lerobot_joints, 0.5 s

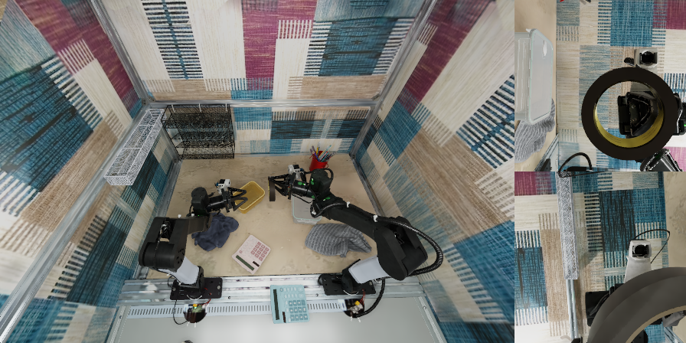R joints 28 85 50 31 -40 90, 338 -10 277, 38 92 -7, -9 -3 -100, 20. L joints -7 90 30 61 68 -90, 317 112 203, 29 -96 -1, 3 0 100, 49. Camera -113 56 901, 63 -1 -78, -2 -100 -1
{"right_j1.pos": 27.6, "right_j2.pos": 85.3, "right_j3.pos": 49.6, "right_j4.pos": 31.2, "right_j5.pos": -40.5, "right_j6.pos": 90.1, "right_grip.pos": 21, "left_j1.pos": -6.6, "left_j2.pos": 90.1, "left_j3.pos": 29.8, "left_j4.pos": 60.6, "left_j5.pos": 67.8, "left_j6.pos": -90.4, "left_grip.pos": 51}

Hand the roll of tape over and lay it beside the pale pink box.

{"right_j1.pos": 28.0, "right_j2.pos": 86.0, "right_j3.pos": 51.5, "right_j4.pos": 34.5, "right_j5.pos": -38.6, "right_j6.pos": 89.8, "right_grip.pos": 0, "left_j1.pos": -6.9, "left_j2.pos": 90.3, "left_j3.pos": 30.6, "left_j4.pos": 60.7, "left_j5.pos": 68.1, "left_j6.pos": -90.6, "left_grip.pos": 50}
